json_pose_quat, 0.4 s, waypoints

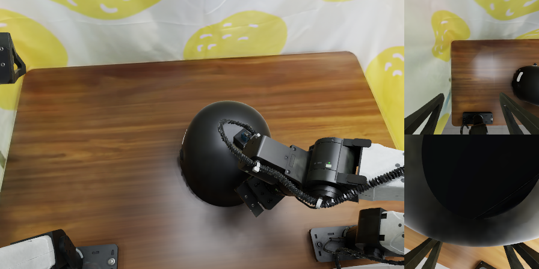R 136 -100 79, 28 14 -95, 59 -81 5, 94. L 273 354 314, 47 0 -88, 1 -100 1, 94. Camera -31 60 674, 43 -7 -90, -8 -100 4
{"right": {"position": [0.136, -0.100, 0.079], "rotation": [0.024, -0.938, -0.309, -0.155], "gripper": 0.094}, "left": {"position": [0.273, 0.354, 0.314], "rotation": [0.001, 0.970, 0.006, 0.244], "gripper": 0.094}}

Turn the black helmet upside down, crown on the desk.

{"right": {"position": [0.196, -0.043, 0.088], "rotation": [0.057, -0.929, -0.322, -0.171]}}
